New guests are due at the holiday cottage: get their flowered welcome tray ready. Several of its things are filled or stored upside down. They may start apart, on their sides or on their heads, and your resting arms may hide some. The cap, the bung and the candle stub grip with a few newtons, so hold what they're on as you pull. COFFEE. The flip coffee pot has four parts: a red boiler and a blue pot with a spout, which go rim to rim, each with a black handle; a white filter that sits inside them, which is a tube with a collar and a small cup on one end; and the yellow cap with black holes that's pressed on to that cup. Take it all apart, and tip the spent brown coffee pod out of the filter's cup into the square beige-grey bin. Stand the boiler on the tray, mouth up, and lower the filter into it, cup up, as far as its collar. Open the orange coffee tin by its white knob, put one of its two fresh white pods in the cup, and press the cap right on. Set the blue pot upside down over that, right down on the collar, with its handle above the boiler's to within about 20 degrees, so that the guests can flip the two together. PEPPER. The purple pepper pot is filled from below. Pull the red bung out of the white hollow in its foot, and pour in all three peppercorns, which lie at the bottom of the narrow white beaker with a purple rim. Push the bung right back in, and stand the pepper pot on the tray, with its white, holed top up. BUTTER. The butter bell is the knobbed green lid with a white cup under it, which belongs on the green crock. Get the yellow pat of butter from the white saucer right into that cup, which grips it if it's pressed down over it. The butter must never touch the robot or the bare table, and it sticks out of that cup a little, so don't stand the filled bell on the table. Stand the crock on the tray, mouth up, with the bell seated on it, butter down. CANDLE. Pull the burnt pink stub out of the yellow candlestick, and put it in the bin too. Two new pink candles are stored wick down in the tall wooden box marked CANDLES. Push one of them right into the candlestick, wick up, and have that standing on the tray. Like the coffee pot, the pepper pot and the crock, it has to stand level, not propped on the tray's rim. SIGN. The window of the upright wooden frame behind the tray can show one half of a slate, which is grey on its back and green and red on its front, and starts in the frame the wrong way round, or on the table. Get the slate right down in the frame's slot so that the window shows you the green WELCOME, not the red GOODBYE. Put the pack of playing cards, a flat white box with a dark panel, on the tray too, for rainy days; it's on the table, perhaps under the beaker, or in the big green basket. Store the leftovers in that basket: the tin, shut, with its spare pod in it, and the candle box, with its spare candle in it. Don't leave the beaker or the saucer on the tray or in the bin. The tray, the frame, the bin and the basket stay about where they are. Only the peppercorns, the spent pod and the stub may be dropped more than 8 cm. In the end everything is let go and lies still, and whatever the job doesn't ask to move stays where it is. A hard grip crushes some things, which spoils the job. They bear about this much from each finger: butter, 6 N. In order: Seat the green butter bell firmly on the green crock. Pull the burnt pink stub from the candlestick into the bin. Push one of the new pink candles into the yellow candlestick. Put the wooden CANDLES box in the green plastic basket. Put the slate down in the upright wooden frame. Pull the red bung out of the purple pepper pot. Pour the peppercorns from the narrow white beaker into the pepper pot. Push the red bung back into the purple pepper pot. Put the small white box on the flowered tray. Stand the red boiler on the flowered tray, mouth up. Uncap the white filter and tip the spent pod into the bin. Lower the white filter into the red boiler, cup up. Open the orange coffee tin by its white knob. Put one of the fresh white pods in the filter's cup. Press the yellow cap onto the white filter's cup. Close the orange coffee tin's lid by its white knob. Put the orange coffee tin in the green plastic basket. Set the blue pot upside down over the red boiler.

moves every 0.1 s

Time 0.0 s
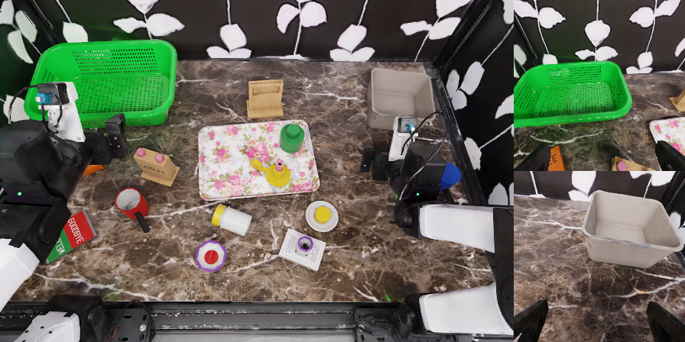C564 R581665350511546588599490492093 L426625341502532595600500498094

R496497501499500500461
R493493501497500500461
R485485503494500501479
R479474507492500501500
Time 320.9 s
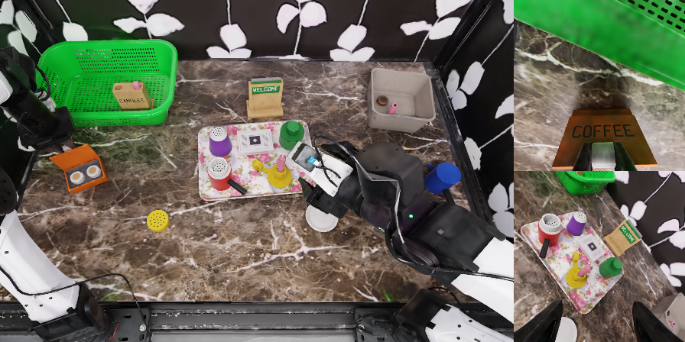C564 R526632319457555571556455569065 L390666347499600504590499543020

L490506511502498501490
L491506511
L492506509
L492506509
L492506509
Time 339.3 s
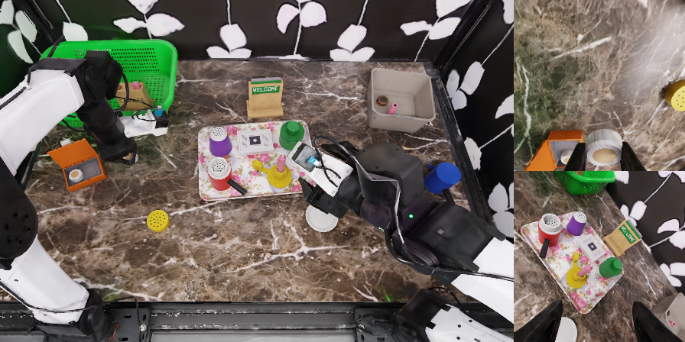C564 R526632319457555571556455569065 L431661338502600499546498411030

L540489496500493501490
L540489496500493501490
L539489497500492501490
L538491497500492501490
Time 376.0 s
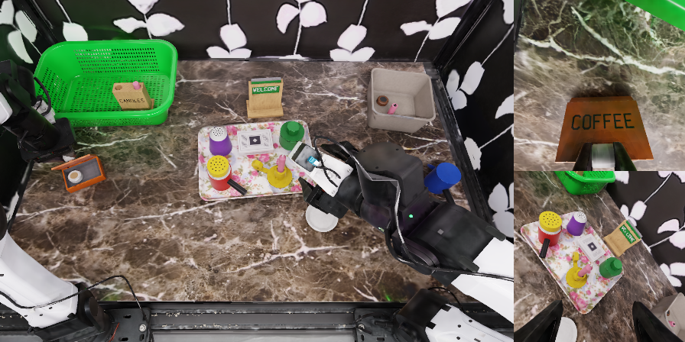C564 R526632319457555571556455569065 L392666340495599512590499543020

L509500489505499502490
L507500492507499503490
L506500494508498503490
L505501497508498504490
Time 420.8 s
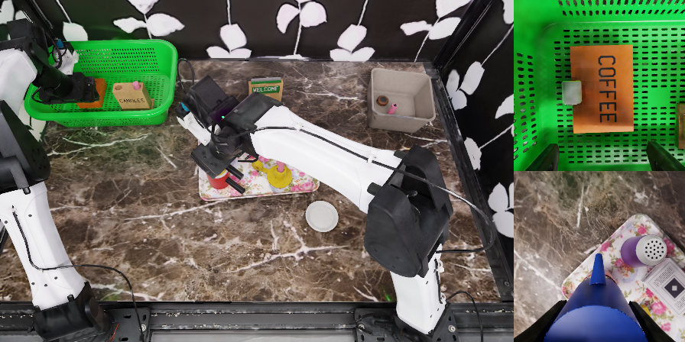C564 R477657337467590528564500577057 L385672389500593537600499504079

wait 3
R500503501500500499490
R501506502
R500506501499500497490
R500507500499500496490
R500508499499499496490
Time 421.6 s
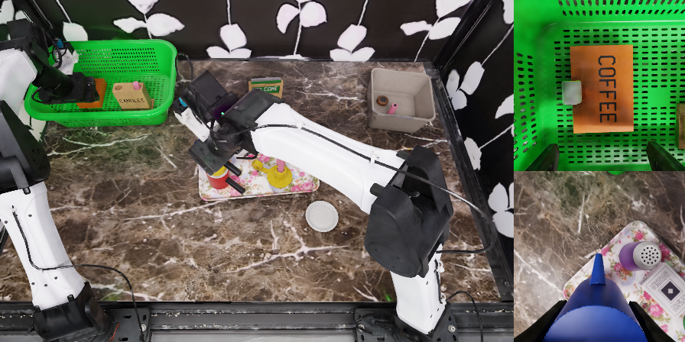C564 R476654338465589530564500577057 L385672389500593537600499504079

R504515498497500495490
R506519497496500494490
R506519497496500494490
R505519497497500495490
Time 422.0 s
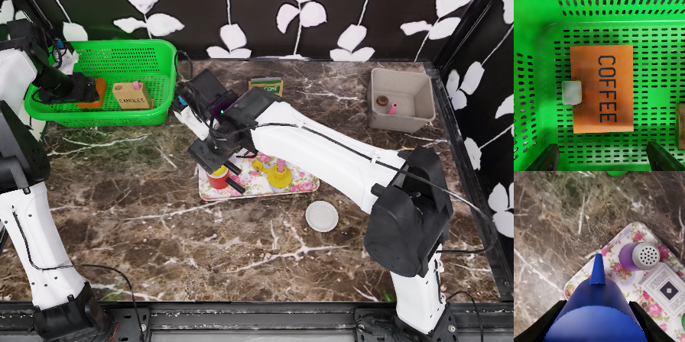C564 R476654338465589529564500577057 L385672389500593537600499504079

R504519498497500495490
R504516498498500496490
R504511498498500497490
R502505499
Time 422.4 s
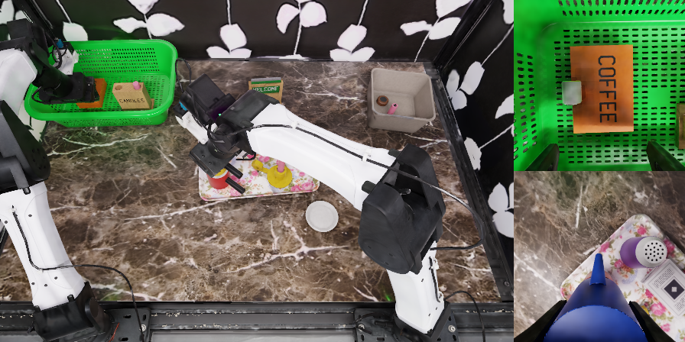C564 R477657337468591527564500577057 L385672389500593537600499504079

R502502499
R501502499
R501502499
R501502499
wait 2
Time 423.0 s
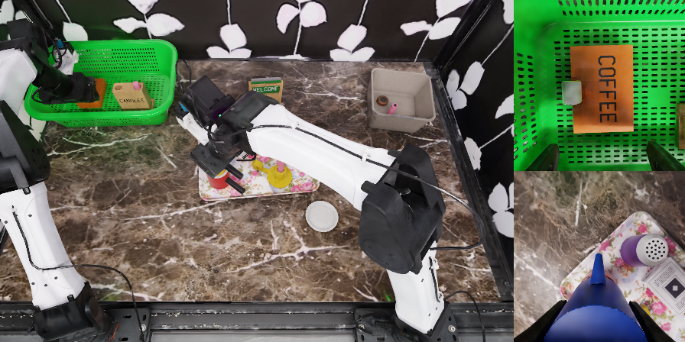C564 R477658337469591527564500577057 L385672389500593537600499504079

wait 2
R501499500
R502499499
hold
R500497500
R499495501
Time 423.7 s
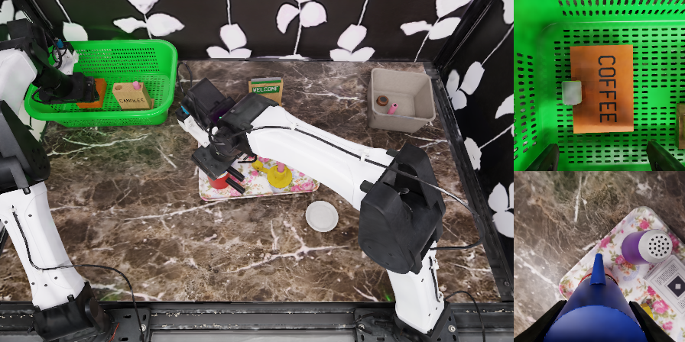C564 R478659337470592526564500577057 L385672389500593537600499504079

R499494501
R498494501
R499494501
R499494501
R499494501
R499495500
R499495501
R499495501
R499495500
R499496500
R499497500
hold
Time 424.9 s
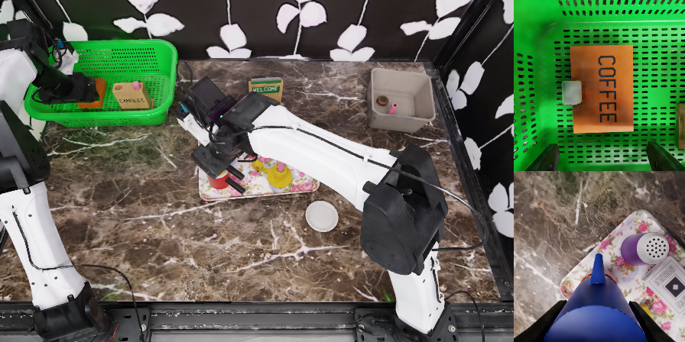C564 R478658337469591527564500577057 L385672389500593537600499504079

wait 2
R500502500
R500503500
R500504500
R501505500499500499490
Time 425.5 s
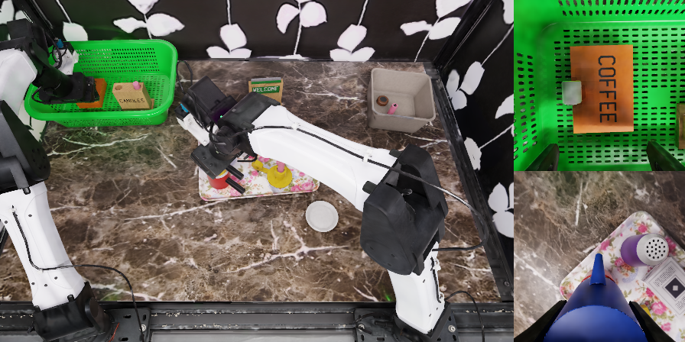C564 R477658337468591527564500577057 L385672389500593537600499504079

R501506499
R501507499
R501509499
R501511499498500498490
R501514499499500497490
R500516499499500497490
R501517500499500497490
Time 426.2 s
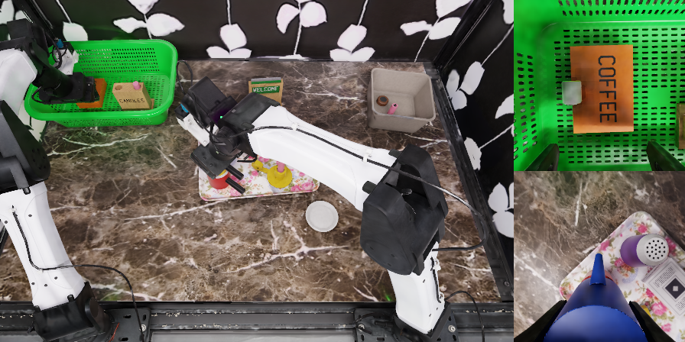C564 R477658337468591527564499577057 L385672389500593537600499504079

R501520500499500497490
R502523499498500497490
R502525499498500496490
R503525499498500496490
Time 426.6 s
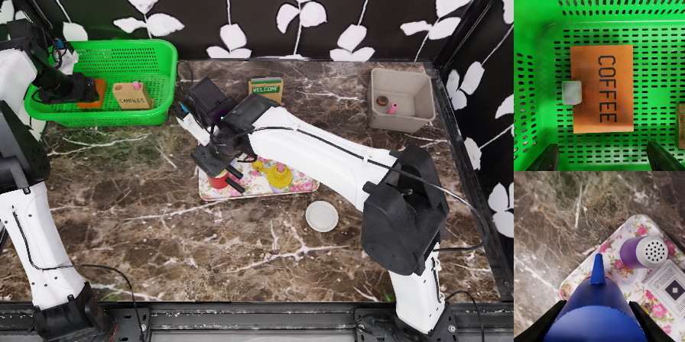C564 R477658338467590528564499577057 L385672389500593537600499504079

R503525498498500496490
R503525498497500495490
R503525498497500495490
R504525498497500495490
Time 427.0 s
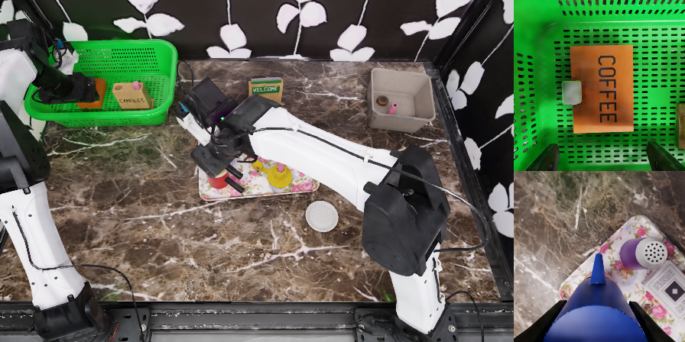C564 R477658338467590529564499577057 L385672389500593537600499504079

R503525498497500495490
R504524498497500495490
R504524498497500495490
R504524498497500495490
R504524498497500495490
R504524497497500495490
R504524497497500495490
R504524497497500495490
R500500500500500500490
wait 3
R500498500
R500495500
R500490500
R500486500
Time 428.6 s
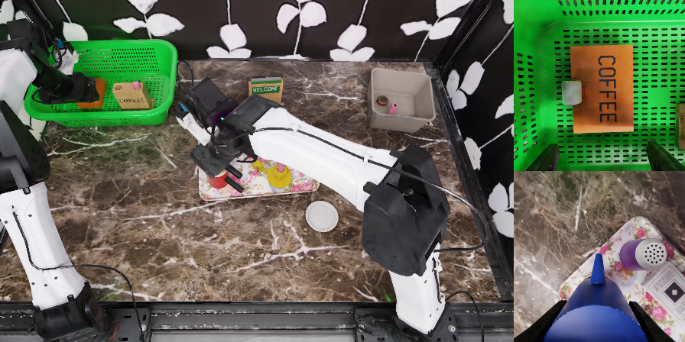C564 R477658338467590529564499577057 L385672389500593537600499504079

R500487500
R500489500
R499490501
R498491501
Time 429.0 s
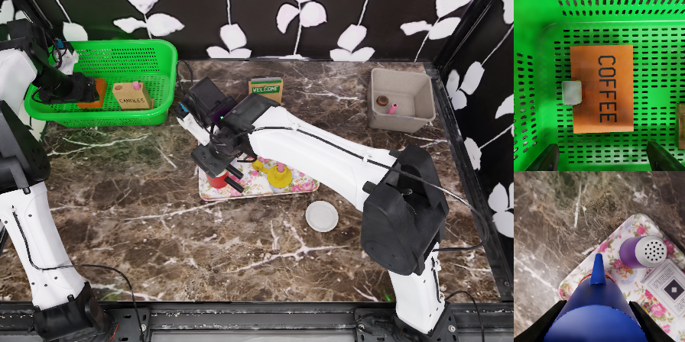C564 R477658338468590528564499577057 L385672389500593537600499504079

R498492501
R498493501
R498493501
R498493501
R498493501
R498493501
R498493501
R498493501
R498493501
R498493501
R498493501
R498493501
R498494501
R499495500
R500497499
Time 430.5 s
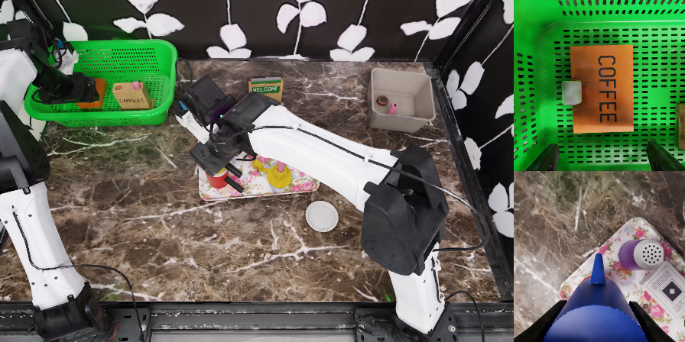C564 R477657338467590529564499577057 L385672389500593537600499504079

R500498499
R500498499
R500498499
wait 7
R500499500
R500500499499500499490
hold
R501501499498500498490
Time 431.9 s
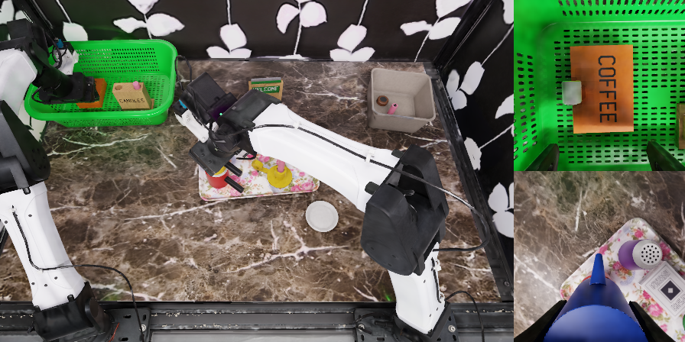C564 R477656338467590529564499577057 L385672389500593537600499504079

R501505498497500497490
R502508497496500496490
R502512498496500496490
R502518497496500496490
